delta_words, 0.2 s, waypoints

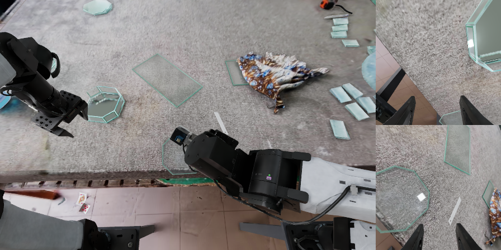R 50 432 188, -23 67 70, 50 -53 68, 42. L -318 436 235, 0 100 -1, 40 1 92, 60. Camera 563, 1 88 48, 100 -1 0

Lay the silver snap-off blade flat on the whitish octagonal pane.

R right 19 away 21 tipnear 14 cw 8 tipleft 3 open 1 L right 0 tipaway 0 close 1
